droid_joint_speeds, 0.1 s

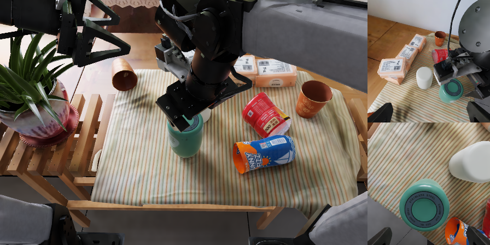R joints 43 86 77 -64 1 2, 232 -9 166, 20 18 -96, 66 -75 0, 92. L joints 6 79 83 -71 60 62, 289 119 304, 28 -83 -48, -94 -34 4, 91. Camera -82 -7 562, 59 3 -81, 3 -100 -2

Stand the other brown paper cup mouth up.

[-0.28, -0.08, 0.08, -0.04, -0.04, -0.09, 0.00, -0.04, -0.18, -0.32, 0.56, -0.25, -0.49, 0.00]
